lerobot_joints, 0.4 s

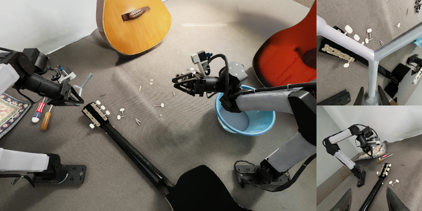R joints 31 100 44 63 -57 41, 279 -61 249, 1 100 7, 82 3 -57, 50. L joints 2 82 69 -78 35 -1, 236 311 187, 2 -57 -82, 5 -82 57, 19. Camera -87 -4 734, 49 2 -87, 1 -100 -2
{"right_j1.pos": 31.5, "right_j2.pos": 100.0, "right_j3.pos": 44.3, "right_j4.pos": 62.5, "right_j5.pos": -57.3, "right_j6.pos": 41.3, "right_grip.pos": 55, "left_j1.pos": 1.9, "left_j2.pos": 82.2, "left_j3.pos": 69.3, "left_j4.pos": -77.8, "left_j5.pos": 35.3, "left_j6.pos": -1.3, "left_grip.pos": 20}

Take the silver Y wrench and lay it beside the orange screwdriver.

{"right_j1.pos": 30.8, "right_j2.pos": 99.4, "right_j3.pos": 44.0, "right_j4.pos": 62.5, "right_j5.pos": -58.0, "right_j6.pos": 41.8, "right_grip.pos": 55, "left_j1.pos": 9.6, "left_j2.pos": 87.8, "left_j3.pos": 66.6, "left_j4.pos": -70.7, "left_j5.pos": 5.9, "left_j6.pos": 9.7, "left_grip.pos": 0}
